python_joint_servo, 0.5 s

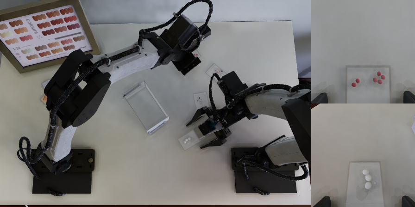R joints 28 93 23 -24 -59 -95, 75 -108 12, -44 74 -51, 86 51 0, 77. L joints -47 126 87 -20 5 8, 343 -87 15, 27 -44 -86, -84 -54 1, 82. Camera 2 0 851, 20 2 -98, -1 -100 -3
right.servo_j([0.483, 1.623, 0.399, -0.427, -1.037, -1.660])
right.gripper.move(0.077)
left.servo_j([-0.826, 2.201, 1.517, -0.357, 0.092, 0.144])
left.gripper.move(0.082)

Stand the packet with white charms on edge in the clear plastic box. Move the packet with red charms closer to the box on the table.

right.servo_j([0.482, 1.624, 0.396, -0.428, -1.040, -1.663])
right.gripper.move(0.035)
left.servo_j([-0.825, 2.208, 1.531, -0.373, 0.090, 0.147])
left.gripper.move(0.040)
